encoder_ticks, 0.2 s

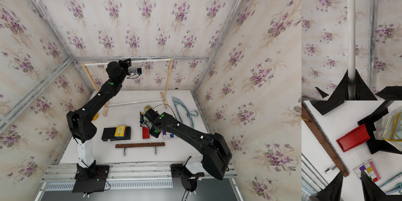R joints 44 86 65 -56 1 -21, 222 -92 119, 18 14 -97, 90 -43 10, 41. L joints -23 120 119 10 -6 95, 589 73 452, 94 -29 17, 18 2 -98, 11. Camera -56 -60 791, 64 -2 -77, -2 -100 1
2552,3031,2786,1416,2058,1811,41,1782,3408,3404,2160,1979,3128,11

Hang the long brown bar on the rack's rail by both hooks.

2608,3138,2897,1335,2024,1778,42,1782,3408,3404,2160,1979,3128,0
